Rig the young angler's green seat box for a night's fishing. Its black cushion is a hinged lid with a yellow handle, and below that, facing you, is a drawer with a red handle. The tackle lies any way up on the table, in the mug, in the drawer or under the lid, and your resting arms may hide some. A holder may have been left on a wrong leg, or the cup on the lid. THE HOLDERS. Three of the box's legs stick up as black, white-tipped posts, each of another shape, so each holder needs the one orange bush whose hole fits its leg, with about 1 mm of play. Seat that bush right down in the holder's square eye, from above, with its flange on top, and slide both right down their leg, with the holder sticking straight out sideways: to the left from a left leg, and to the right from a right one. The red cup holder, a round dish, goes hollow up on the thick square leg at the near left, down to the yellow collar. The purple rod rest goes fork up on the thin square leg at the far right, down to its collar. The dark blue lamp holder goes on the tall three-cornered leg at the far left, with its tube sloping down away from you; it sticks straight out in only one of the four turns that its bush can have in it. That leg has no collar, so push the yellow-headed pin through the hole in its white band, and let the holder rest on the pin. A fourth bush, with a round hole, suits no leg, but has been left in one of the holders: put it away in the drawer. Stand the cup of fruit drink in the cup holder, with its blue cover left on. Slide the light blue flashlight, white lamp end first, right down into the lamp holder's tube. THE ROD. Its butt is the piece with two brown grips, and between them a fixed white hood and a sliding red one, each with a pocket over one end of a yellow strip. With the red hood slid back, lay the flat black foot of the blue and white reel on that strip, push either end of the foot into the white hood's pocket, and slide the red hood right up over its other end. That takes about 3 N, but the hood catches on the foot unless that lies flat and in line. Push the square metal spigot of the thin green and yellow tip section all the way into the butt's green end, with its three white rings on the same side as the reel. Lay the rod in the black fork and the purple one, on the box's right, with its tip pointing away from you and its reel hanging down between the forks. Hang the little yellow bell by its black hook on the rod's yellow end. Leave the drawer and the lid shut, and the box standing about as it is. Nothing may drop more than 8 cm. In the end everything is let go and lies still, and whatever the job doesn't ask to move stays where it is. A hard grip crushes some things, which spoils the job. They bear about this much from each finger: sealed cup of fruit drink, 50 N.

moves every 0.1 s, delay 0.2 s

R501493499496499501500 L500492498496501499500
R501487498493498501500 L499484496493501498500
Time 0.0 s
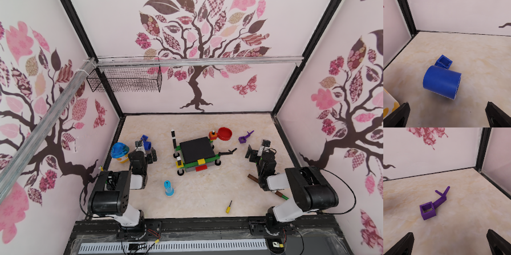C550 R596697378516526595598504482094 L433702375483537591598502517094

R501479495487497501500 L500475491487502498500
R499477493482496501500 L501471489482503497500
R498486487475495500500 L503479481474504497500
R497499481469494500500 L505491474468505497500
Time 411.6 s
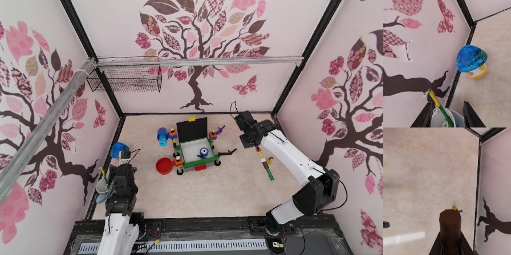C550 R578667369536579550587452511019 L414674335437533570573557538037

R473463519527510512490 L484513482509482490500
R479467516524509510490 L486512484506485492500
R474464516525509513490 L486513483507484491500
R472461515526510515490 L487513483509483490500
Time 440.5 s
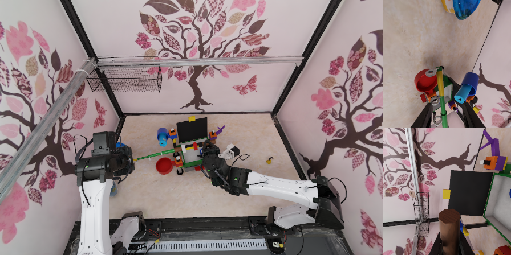C550 R519651353485520597514597482019 L438651334505582558481444581036

R495520522490489473490 L511502503509509513500
R495526522488487471490 L514502503511511515500
R495527520487485470490 L514499505513511516500
R495525519486484471490 L514498507514511517500
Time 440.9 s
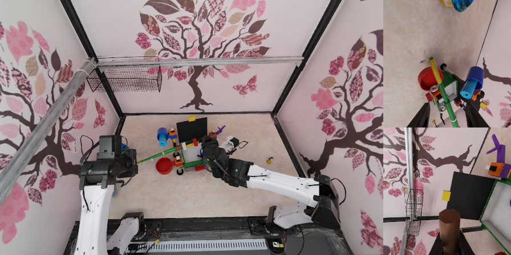C550 R519649359483527595529593479019 L444652333507580560493441580043

R494525518486483472490 L514498507515511517500
R495525517485482473490 L514498509516510517500
R496527516484481474490 L514497509517510517500
R496528515483481475490 L514495509518510516500
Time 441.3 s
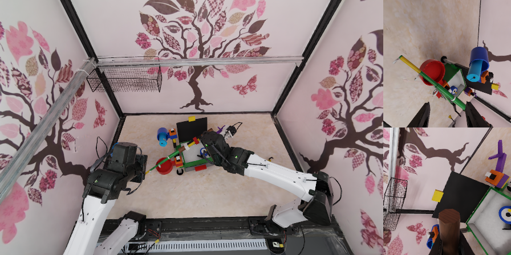C550 R519650365480539590549584475019 L452653331510575565514434574043

R496528514483480477490 L514494509518509516500
R497528513482480478490 L514494509518509515500
R498529511482480480490 L515494510518510515500
R498528510482480481490 L515494510518510515500
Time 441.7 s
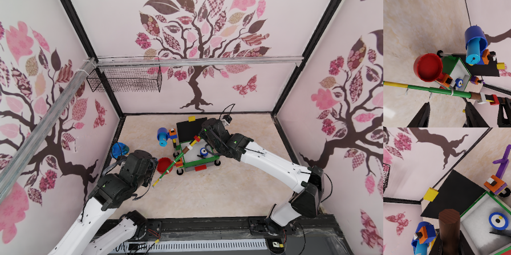C550 R518652372475555580569568475019 L463656330515568572541430558043

R499529508482481483490 L517493509519510515500
R499529507482481485490 L519493509519511514500
R500529506483482487490 L519494509518511515500
R501528505483483488490 L520495510518511515500
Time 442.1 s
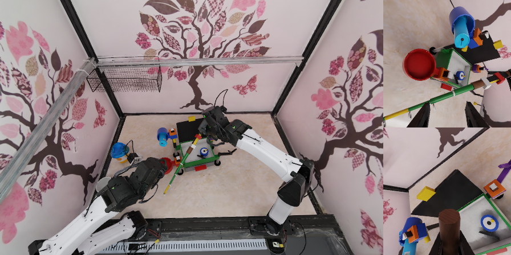C550 R517653378471568568580556479019 L472658329520562576560431540043

R501527504484484490490 L522496510517513515500
R500526504484484491490 L524499510516513516500
R501524502485486493490 L525498509517514516500
R501520501486488495490 L526496508517514515500
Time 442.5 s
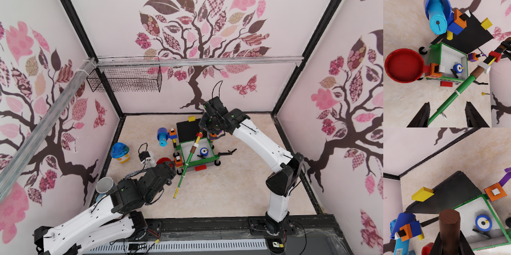C550 R516654382468575558586549484019 L479659328526556579573436522043

R502520498489491496490 L527496506517516513500
R502521496491493496490 L528495505516517512500
R502522495492495496490 L529495504516517512500
R501521497493496496490 L530495504516518512500
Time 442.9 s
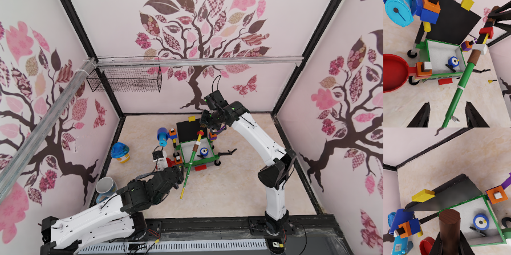C550 R516654384464580548588546489019 L489662328534552579586449497043

R501520499494497497490 L529496504516517511500
R501519500495498497490 L525495504515515510500
R501517501495499497490 L522493504513512507500
R501514500496499498490 L514493508510507503500
